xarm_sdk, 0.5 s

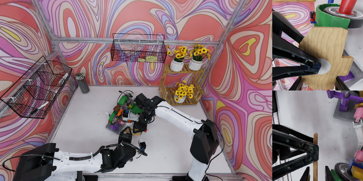R 235 7 150, -18 45 -88, 94 -18 -29, 22. L 228 48 143, 94 -17 -28, -27 10 -96, 47. Camera -90 15 818, 70 -1 -72, 0 -100 2
right.set_servo_cartesian([235.4, 6.7, 150.4, -161.8, -22.9, 72.1])
right.set_gripper_position(197)
left.set_servo_cartesian([227.9, 48.3, 143.5, -106.4, 2.7, -101.0])
left.set_gripper_position(426)

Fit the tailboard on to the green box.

right.set_servo_cartesian([235.1, 6.8, 155.8, -162.3, -23.6, 72.3])
right.set_gripper_position(201)
left.set_servo_cartesian([227.9, 48.2, 143.6, -106.4, 2.7, -101.0])
left.set_gripper_position(17)
